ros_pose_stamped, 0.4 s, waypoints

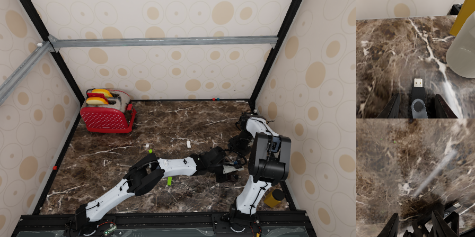R 291 -351 59, -8 12 -99, -84 -54 1, 46. L 202 -338 15, -10 -83 -54, -99 12 0, 46. Camera -147 -57 867, 65 -1 -76, -2 -100 0
right_pose: {position: {x: 0.2909, y: -0.3511, z: 0.0589}, orientation: {x: -0.875, y: 0.478, z: 0.065, w: 0.031}}
right_gripper: {position: 0.0463}
left_pose: {position: {x: 0.2021, y: -0.3376, z: 0.0149}, orientation: {x: 0.583, y: -0.656, z: 0.317, w: 0.359}}
left_gripper: {position: 0.0464}

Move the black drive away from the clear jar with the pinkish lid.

right_pose: {position: {x: 0.2909, y: -0.3511, z: 0.0589}, orientation: {x: -0.875, y: 0.478, z: 0.066, w: 0.032}}
right_gripper: {position: 0.0459}
left_pose: {position: {x: 0.2020, y: -0.3374, z: 0.0129}, orientation: {x: 0.583, y: -0.656, z: 0.317, w: 0.359}}
left_gripper: {position: 0.0419}
